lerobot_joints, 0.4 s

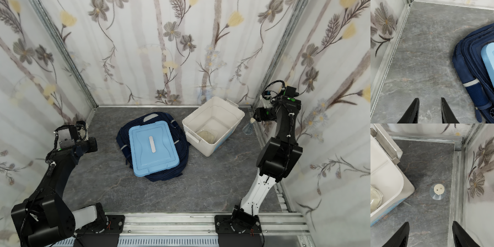R joints -26 116 116 -62 -19 -27, 464 -466 214, 54 10 -84, 12 -99 -4, 57. L joints 19 69 48 -25 6 5, 327 401 162, 68 13 -72, 19 -98 1, 30. Camera -134 -64 880, 63 -1 -77, 0 -100 1
{"right_j1.pos": -25.8, "right_j2.pos": 115.6, "right_j3.pos": 116.2, "right_j4.pos": -62.3, "right_j5.pos": -18.6, "right_j6.pos": -26.9, "right_grip.pos": 60, "left_j1.pos": 19.2, "left_j2.pos": 68.8, "left_j3.pos": 47.8, "left_j4.pos": -25.0, "left_j5.pos": 6.1, "left_j6.pos": 5.2, "left_grip.pos": 31}

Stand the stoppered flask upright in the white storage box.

{"right_j1.pos": -26.6, "right_j2.pos": 118.7, "right_j3.pos": 111.8, "right_j4.pos": -52.6, "right_j5.pos": -21.6, "right_j6.pos": -31.5, "right_grip.pos": 59, "left_j1.pos": 19.2, "left_j2.pos": 68.8, "left_j3.pos": 47.8, "left_j4.pos": -25.0, "left_j5.pos": 6.1, "left_j6.pos": 5.2, "left_grip.pos": 31}
